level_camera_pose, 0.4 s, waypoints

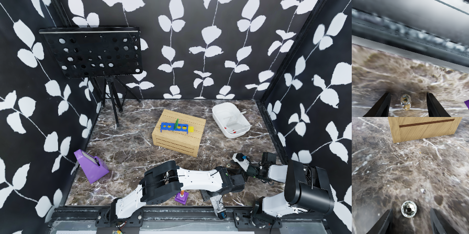R 302 853 355, -72 53 45, 53 0 85, 54. L 162 856 224, -7 99 13, -94 -2 -33, 49. Camera 871, 1 78 63, 100 -1 0
R576713339428553545553500585054 L541714306493599513406498467049

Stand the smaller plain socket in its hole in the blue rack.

R575716337428554544553503585055 L541716306494599513406498466050
